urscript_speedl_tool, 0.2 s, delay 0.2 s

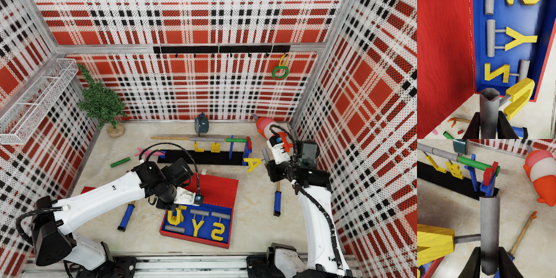R 233 648 423, -25 71 66, 94 1 35, 19. L -121 720 317, 10 98 20, -19 21 -96, 19. Camera 882, 0 76 65, 100 0 0

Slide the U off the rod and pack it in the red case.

speedl(in_tool([0.000, 0.000, 0.000, 0.00, 0.00, 0.00]), a=5) # right
rq_move(213) # right
speedl(in_tool([0.000, 0.000, 0.000, 0.00, 0.00, 0.00]), a=5) # left
rq_move(208) # left
